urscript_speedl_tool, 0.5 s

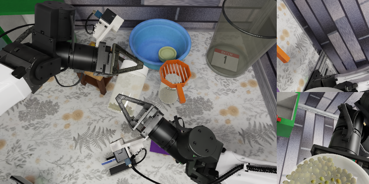R -26 411 208, -77 -23 59, -5 -91 -41, 90. L -4 373 280, 96 29 2, 26 -83 -49, 62. Camera 709, 1 87 49, 100 -2 0

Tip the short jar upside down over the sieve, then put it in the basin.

speedl(in_tool([0.000, 0.000, -0.001, 0.00, 0.00, 0.00]), a=5) # right
rq_move(11) # right
speedl(in_tool([0.000, 0.000, 0.000, 0.00, 0.00, 0.00]), a=5) # left
rq_move(146) # left
